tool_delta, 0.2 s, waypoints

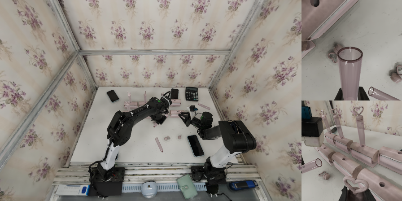R 226 756 492, -74 19 64, 67 18 72, 21. L 61 777 448, 7 99 15, 76 4 -64, 19. Camera 875, 1 77 63, 100 -1 0

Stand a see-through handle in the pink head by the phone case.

R500500500500500500494 L444500517495477498495
